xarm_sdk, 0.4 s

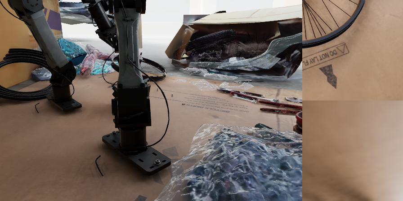R 205 -10 16, 13 -40 -91, 95 31 0, 31. L 276 275 201, 48 0 -88, -1 -100 0, 25. Camera -290 -638 321, 61 72 -34, 76 -65 0
right.set_servo_cartesian([205.5, -10.4, 16.3, 180.0, 24.8, 108.2])
right.set_gripper_position(289)
left.set_servo_cartesian([275.6, 275.1, 201.1, -179.8, -28.5, -0.4])
left.set_gripper_position(234)

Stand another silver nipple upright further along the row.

right.set_servo_cartesian([203.8, -13.1, 14.9, 180.6, 25.1, 108.4])
right.set_gripper_position(242)
left.set_servo_cartesian([275.7, 275.2, 201.2, -179.7, -28.6, -0.4])
left.set_gripper_position(242)
